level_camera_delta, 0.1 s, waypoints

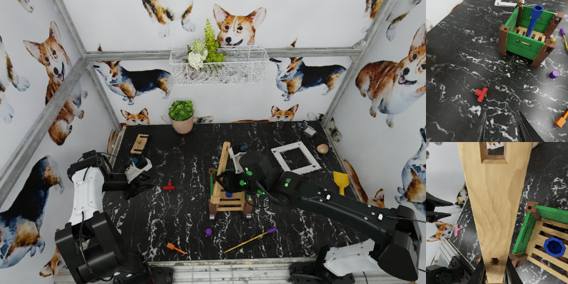R 18 645 382, -68 57 46, 73 56 39, 21. L -239 689 397, 69 63 36, 46 1 -89, 34. Camera 891, -1 76 64, 100 1 0

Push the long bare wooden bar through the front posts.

R458488518508516523479 L500500500499500500500
